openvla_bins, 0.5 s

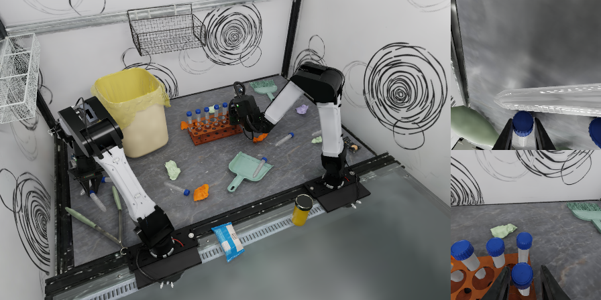R 44 -169 1180, -26 -41 88, 96 -20 19, 30. L -457 141 967, -2 93 37, 67 -26 70, 20. Camera 792, 0 -72 -69

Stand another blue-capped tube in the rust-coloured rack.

136 109 82 107 130 135 83 139 86 99 152 127 140 16
